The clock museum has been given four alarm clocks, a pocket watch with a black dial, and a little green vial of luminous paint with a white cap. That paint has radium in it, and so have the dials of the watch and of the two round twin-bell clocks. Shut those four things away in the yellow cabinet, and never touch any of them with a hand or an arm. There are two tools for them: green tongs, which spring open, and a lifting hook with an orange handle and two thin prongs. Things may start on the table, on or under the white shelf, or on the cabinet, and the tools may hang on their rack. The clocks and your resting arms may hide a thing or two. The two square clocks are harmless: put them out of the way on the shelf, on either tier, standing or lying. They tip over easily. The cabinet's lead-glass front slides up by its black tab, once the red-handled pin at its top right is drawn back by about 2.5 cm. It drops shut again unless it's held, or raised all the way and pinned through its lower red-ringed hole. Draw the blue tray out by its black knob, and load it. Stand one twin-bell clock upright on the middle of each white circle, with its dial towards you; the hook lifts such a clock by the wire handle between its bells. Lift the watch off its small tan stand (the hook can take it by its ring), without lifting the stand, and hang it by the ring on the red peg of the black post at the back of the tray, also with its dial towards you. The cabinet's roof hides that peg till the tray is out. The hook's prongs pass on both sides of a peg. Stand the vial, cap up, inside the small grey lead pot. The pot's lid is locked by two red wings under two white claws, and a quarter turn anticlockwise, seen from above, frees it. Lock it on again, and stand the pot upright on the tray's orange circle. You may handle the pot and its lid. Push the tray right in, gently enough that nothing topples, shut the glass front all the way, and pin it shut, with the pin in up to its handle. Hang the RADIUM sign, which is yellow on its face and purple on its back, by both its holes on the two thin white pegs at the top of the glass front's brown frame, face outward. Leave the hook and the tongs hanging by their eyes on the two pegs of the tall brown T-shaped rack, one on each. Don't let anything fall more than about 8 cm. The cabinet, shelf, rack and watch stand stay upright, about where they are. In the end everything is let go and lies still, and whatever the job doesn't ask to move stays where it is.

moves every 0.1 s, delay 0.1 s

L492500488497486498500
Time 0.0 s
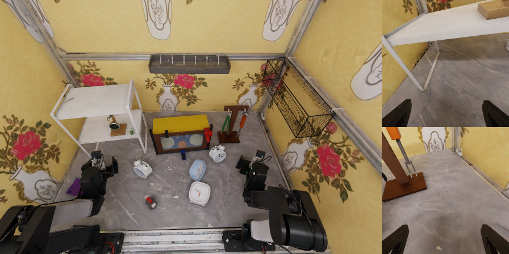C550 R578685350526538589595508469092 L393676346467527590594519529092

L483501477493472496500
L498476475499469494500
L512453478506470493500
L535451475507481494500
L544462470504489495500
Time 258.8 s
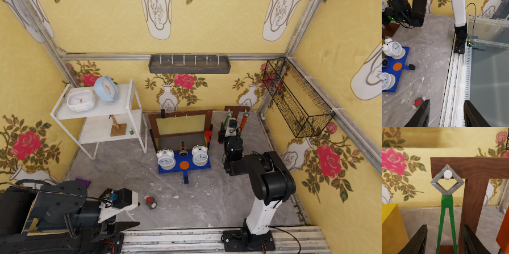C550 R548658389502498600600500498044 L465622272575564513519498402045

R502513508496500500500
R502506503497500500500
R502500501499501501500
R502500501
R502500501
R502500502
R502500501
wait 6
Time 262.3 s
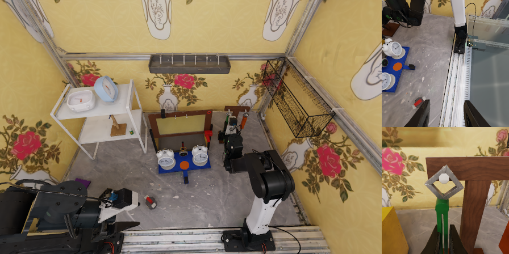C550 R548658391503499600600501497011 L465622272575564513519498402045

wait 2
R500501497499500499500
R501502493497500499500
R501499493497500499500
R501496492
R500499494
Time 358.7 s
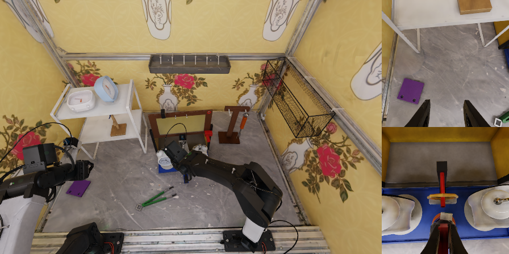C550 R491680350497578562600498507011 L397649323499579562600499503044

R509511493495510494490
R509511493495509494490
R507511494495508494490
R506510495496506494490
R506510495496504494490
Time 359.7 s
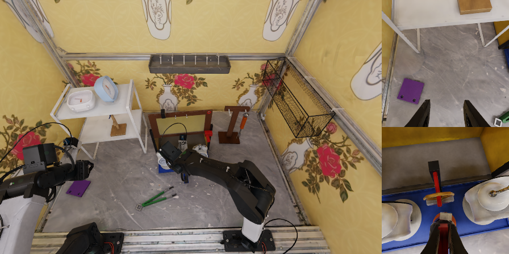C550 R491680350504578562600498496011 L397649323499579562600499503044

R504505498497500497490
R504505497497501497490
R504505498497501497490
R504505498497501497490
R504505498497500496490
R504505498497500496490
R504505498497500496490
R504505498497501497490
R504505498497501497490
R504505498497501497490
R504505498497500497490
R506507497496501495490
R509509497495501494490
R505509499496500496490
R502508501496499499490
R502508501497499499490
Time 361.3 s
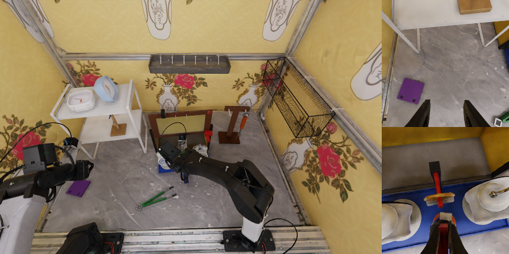C550 R491680350505578562600497496011 L397649323499579562600499503044

R502508500496500499490
R504506500497500498490
R505504500498500498490
R505504500
R505504500
R505504500
R505504500
R505504500
R505504500
R504504500
R503503499
R503503499
R502503499
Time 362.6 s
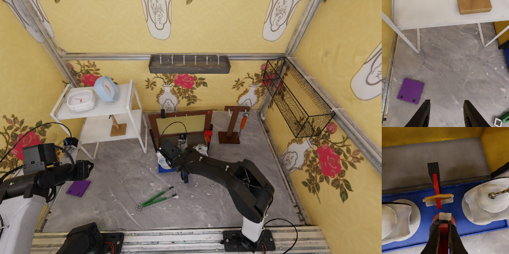C550 R492680351505579561600497496011 L397649323499579562600499503044

R502503499
R502503499
R502503499
R502503499
R502503499
R502503499
R502503499
R502503499
R502503499499501499516
R502503499499501499516
R502502500500501499514
R495497501
R495496501502500502500
R495496501
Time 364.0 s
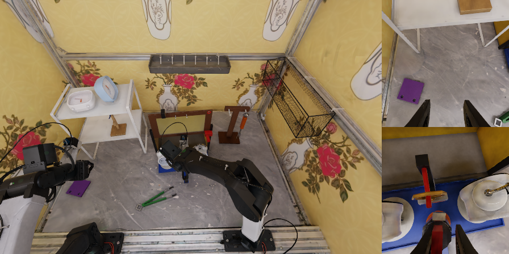C550 R494682350508580559600494495026 L397649323499579562600499503044

R500486490501501500500
R504476479500502499500
R500465473502501500500
R496454471504500502500
R489451478506499506500
R486453487508500508500
R486462496509501509500
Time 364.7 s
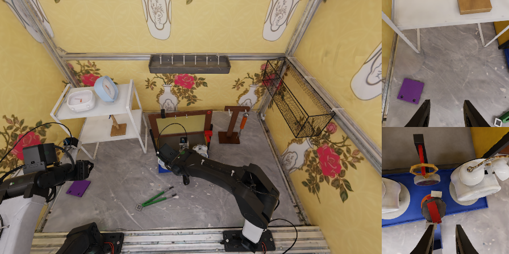C550 R496676341512582555599488496026 L397649323499579562600499503044

R485469500509501509500
R483477503508500509500
R482480507508500510500
R481479507508500510500
R480479507508500510500
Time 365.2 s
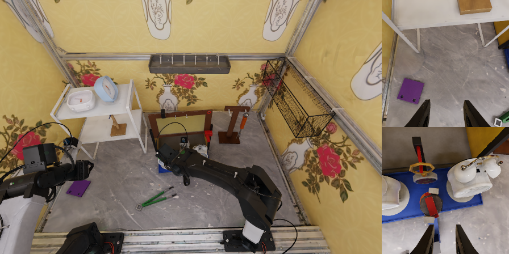C550 R497674340514582555599487495026 L397649323499579562600499503044

R480479506508499510500
R480479506508500510500
R480479506508500510500
R480479506508499510500
R480479506508500510500
R480479506508500510500
R480479506508500510500
R480479506508500510500
R480479506508500510500
R482481506508500509500
R487485504506499507500
R493489503504500505500
R496490502503500504500
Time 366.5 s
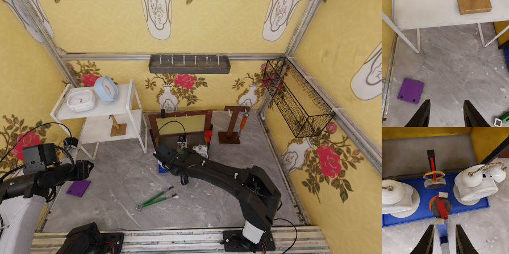C550 R493671341509581559600492495026 L397649323499579562600499503044

R497491502503500503500
R497491502503500503500
R497491502503500503500
R498491501503500503500
R498491501502500503500
R498491501502500503500
R498492501502500502500
R498492501502500502500
R498492501502500502500
R498492501502500502500
R499493500502500502500
R499493500
R499494500
R499494500
R499494500
R499494500
R499494500
R499494500
R499495500
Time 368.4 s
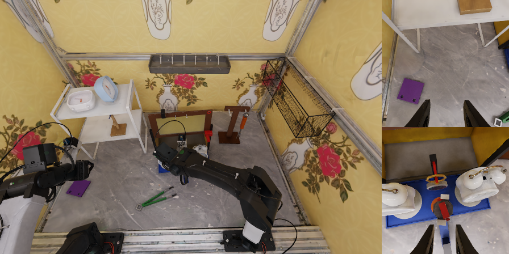C550 R492670342508580560600494495026 L397649323499579562600499503044

R499497500
hold
hold
hold
R487500505503485505505
R475500509505470510505
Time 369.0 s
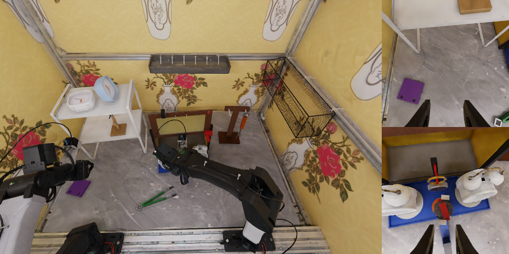C550 R492669342506579561600496495027 L397649323499579562600499503044

R486509509504467508511
R499516510503469505508
R503526511501477501507
R500534510498483498500
R492529510498488499500
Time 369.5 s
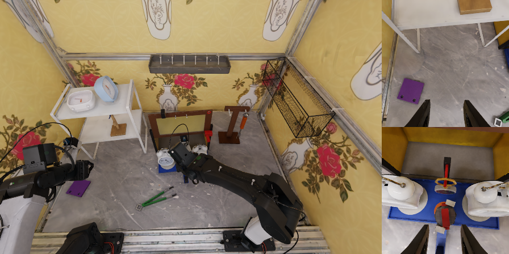C550 R493673344485577562597501523040 L397649323499579562600499503044

R491526510498491499500
R495527507497494499500
R498527505496496498500
R500523503496497498500
R500520501496497498500
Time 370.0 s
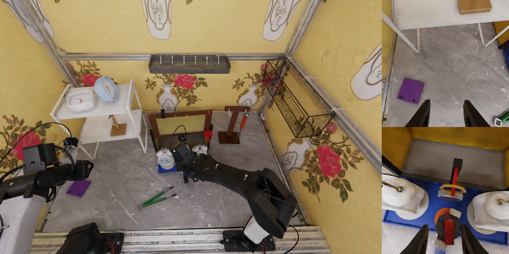C550 R491678347481577562596500529041 L397649323499579562600499503044

R501513501497498499500
R502507502498499499500
R502507502
R502508502
R502508502
R502508502
R502508502
R502508502
R501508501
R499507500
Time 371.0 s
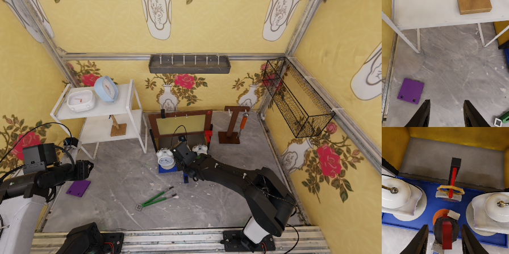C550 R492679348482577561596499529041 L397649323499579562600499503044

R498506499
R498503499
hold
hold
R499501500500500500492
R499501500500500500492
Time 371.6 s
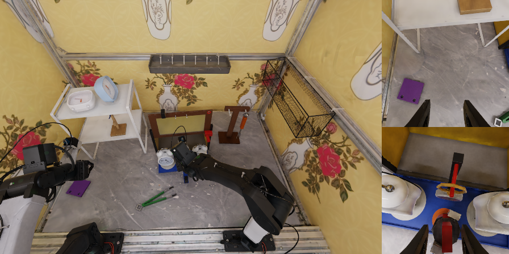C550 R492680348482578560595499530040 L397649323499579562600499503044

R499501500500500500484
R499500500500500500484
R499500500500500501484
R499500500500500501487
R499500500500500501489
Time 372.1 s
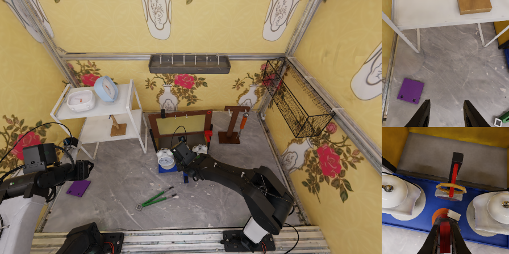C550 R492680348482578560596499529013 L397649323499579562600499503044

R497500499500499501492
R497500499500499501495
R497500499500499501495
R497500499
R497500499
R497500499
R497500499
R498500499
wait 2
R504502498500507499490
R509505497499515497490
R509505496499519497490
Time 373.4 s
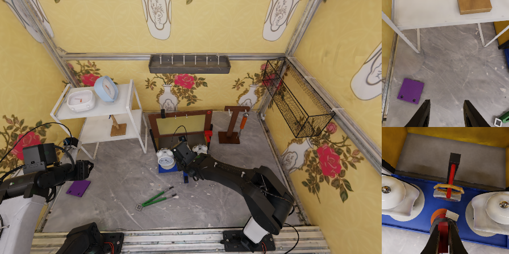C550 R492680348483578561596499527011 L397649323499579562600499503044

R509504496499520496490
R510505495499520496490
R511505495499520496490
R511504494499520496490
R511504494498520496490
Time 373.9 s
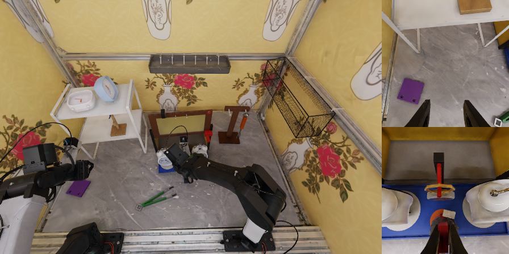C550 R493680348497577564600498507011 L397649323499579562600499503044

R511504494498519496490
R510504494498518496490
R507503495499515496490
R504502496499512496490
R504502496500508496490
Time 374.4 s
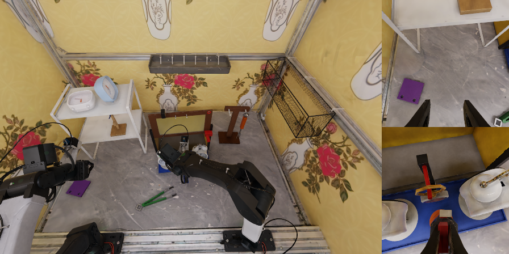C550 R493680348509577563599498488011 L397649323499579562600499503044

R504502496500505497490
R503501497500504499490
R502500499500503500490
R502500499
R502501498
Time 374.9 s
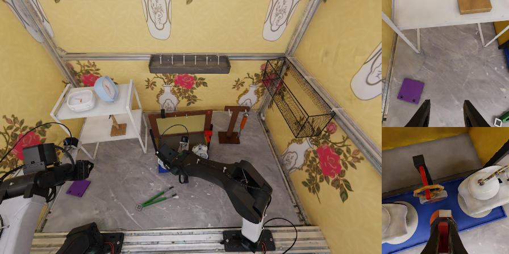C550 R493680348511577563599498484011 L397649323499579562600499503044

R502500499
R502500499
R502500498
R502500499
R502500499
R502500499
R502500499
R502500499
R502500499
R502500499
R502500499
R502500499
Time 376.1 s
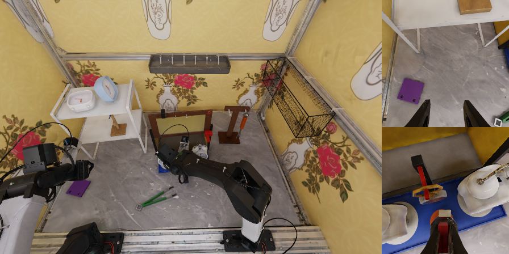C550 R493680348512577562598499483011 L397649323499579562600499503044

hold
R503495500501501497490
R505489501502501496490
R503487504503501496490
R501486507504500497490
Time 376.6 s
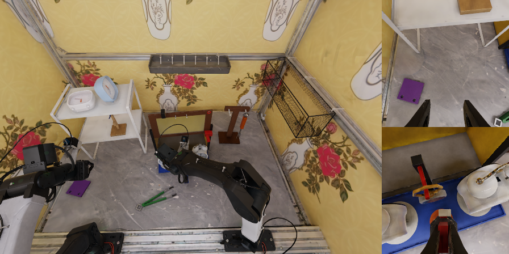C550 R493680348513578562598498482011 L397649323499579562600499503044

R499487508503500499490
R497488508502499500490
R498488508
R498488508503500501490
R499490506504500501490
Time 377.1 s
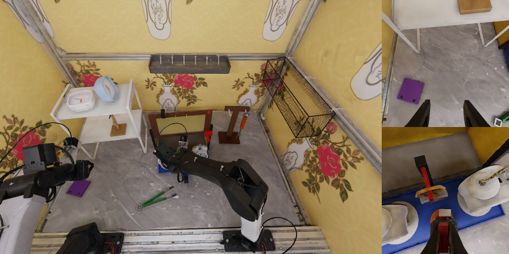C550 R492680349514578561598496482011 L397649323499579562600499503044

R500491505504500501490
R501491506504500502490
R501491506504500502490
R501491506504500502490
R500491505504500502490
R500491505504500502490
R500491505504500501490
R501491505504500501490
R501491505504500501490
R501491505504500501490
R501491505504500501490
R501491505504500501490
R501491504504500501490
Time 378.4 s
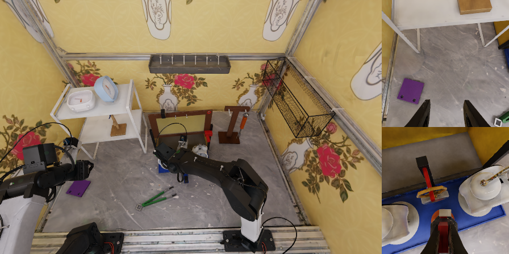C550 R492680349514578561598496483011 L397649323499579562600499503044

R501491504503501501490
R501491503503501501490
R501491503
R501491503
R501494504503501501490
R501498504503501502490
R499495507503500502490
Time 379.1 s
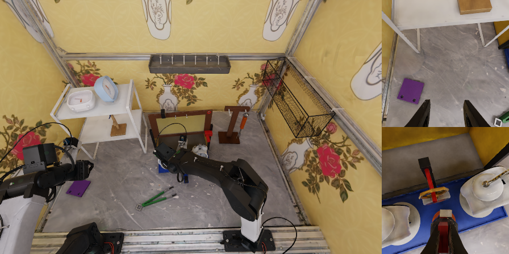C550 R491680349513578562599497483011 L397649323499579562600499503044

R497491509503500502490
R497490508502500502490
R497491507
R500493505
R502496502500501500490
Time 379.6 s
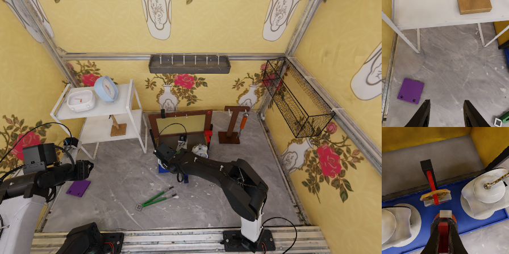C550 R491680350512577563599498484011 L397649323499579562600499503044

R502496502
R502496502
R502496502
R502496502
R502496502
R502496502
R502496502
R502496502
R501496502
R499496502
R499496501
R498496501
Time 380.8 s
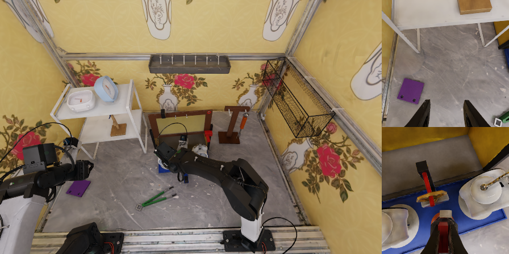C550 R492680350513577562598497483011 L397649323499579562600499503044

R498496501
R498496501
R498495501502500503490
R498494500502499505490
R498502499500499503490
R499511498498499501490
R500512497
R501513496498499499490
R501508498499500500490
R500503500501500500490
R500503500
R500503500
R500504500
R500503500
R500503500
R500504500
R500504500
R500504500
R500504500
R500503500
R501504499
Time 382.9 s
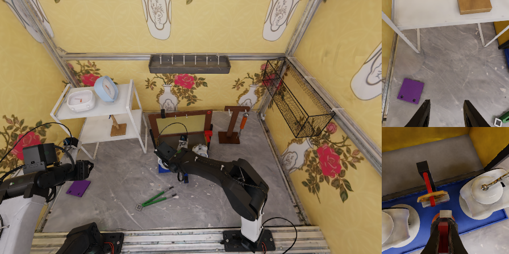C550 R492680350512578562599498483011 L397649323499579562600499503044

R501503499
R501503499
R501503499
R501503499
R501503499500500500534
R501503499500500500534
R501504498499500500526
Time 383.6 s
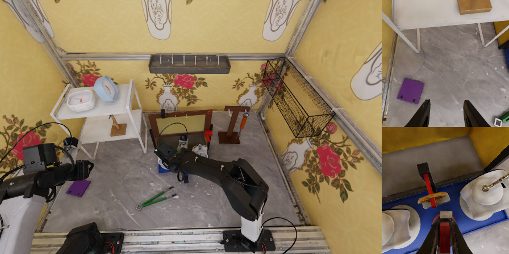C550 R492680351512577563598499483030 L397649323499579562600499503044

R503506495
R504507494497499498500
R504507494497499498500
R504507494496499498500
R504508493496499498500
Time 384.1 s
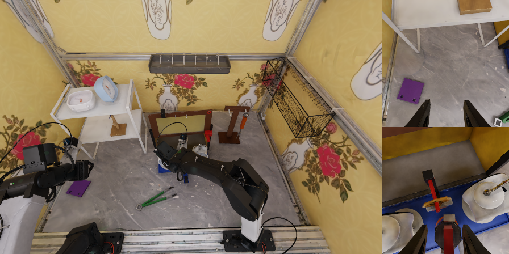C550 R491679352511575565598501482044 L397649323499579562600499503044

R504508493496499497500
R505509493496499497500
R505509493496499497500
R504509492496499498500
R504509492496499498500
R504509492496499498500
R504509492495499498500
R505509492495499497500
R505509492495499497500
R505509492495499497500
R505509492495499497500
R502499491497499499500
R498489491498499501500
R498484492500500501500
R499482494
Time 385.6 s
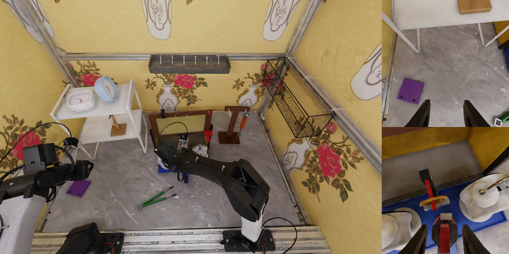C550 R492678351512576564598499482044 L397649323499579562600499503044

R499484492500501500500
R501485489
R499483484
R497479481
R494477482501500501500
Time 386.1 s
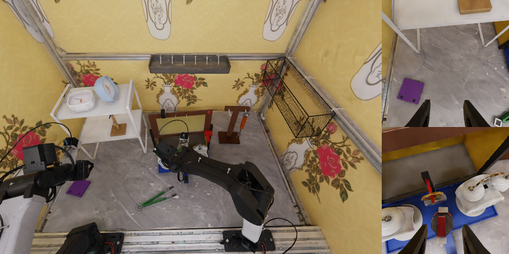C550 R492672348513576564598499482044 L397649323499579562600499503044

R493478483
R496485487501500501500
R496489491
R499494494
R499496496
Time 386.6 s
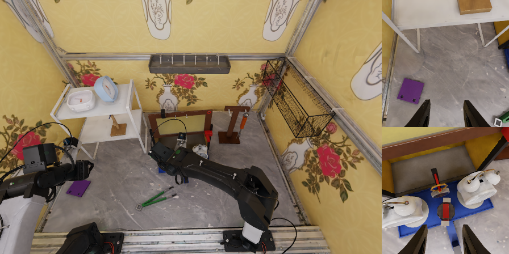C550 R490666343511575565598501483044 L397649323499579562600499503044

R499504497499500499500
R500511497497500498500
R500511497497500498500
R500511497497500498500
R499511496497500498500
R499511496497500498500
R500510497497500498500
R500510497497500498500
R499510497497500498500
R499510497498500498500
R499510497498500498500
R499510498498500498500
R499510498498500498500
R499510498498500498500
R499510498498500498500
R499510498498500498500
R499509498
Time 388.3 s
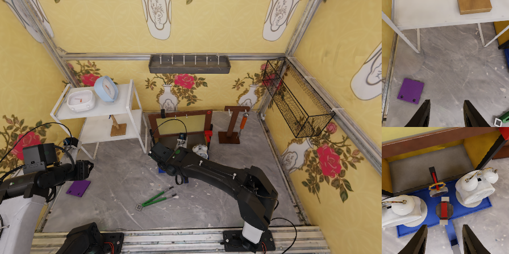C550 R491666343512576564598500482044 L397649323499579562600499503044

R499507497
R499504497
R500502498
R501501499
R501502499
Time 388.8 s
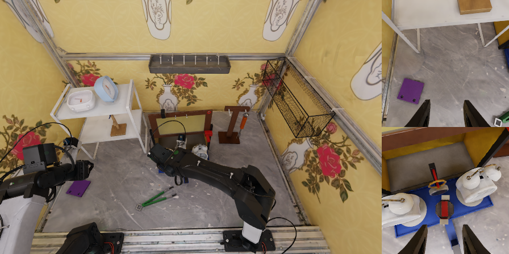C550 R490668343513576564598499482044 L397649323499579562600499503044

R501502499
R501501499
R501501499
R501501499
R501501499
R501502499
hold
R496488494508496502494
R492475489516494504494
R488473469522488508484
R484468457526484513484
R496495456523485511484
R505521463519488508486
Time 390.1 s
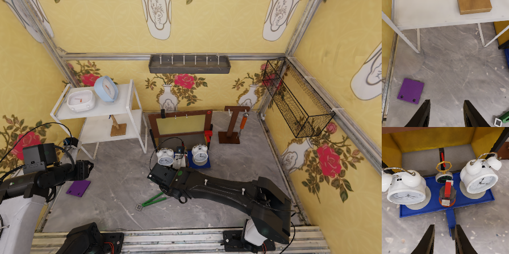C550 R489668329500567574600502497023 L397649323499579562600499503044

R513538473514491503487
R514539479511493501493
R506523487509494502500
R500512493507496503500
R495500500506499504500
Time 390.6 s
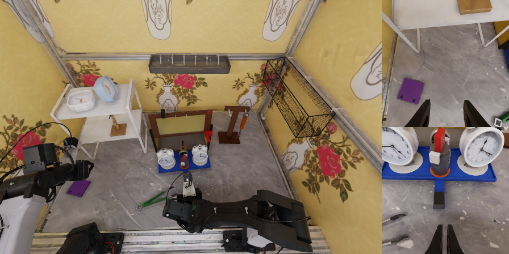C550 R498687315494560580599495512005 L397649323499579562600499503044

R494495502505500504500
R496494503503500503500
R498494503501500503500
R499494503
R499494503
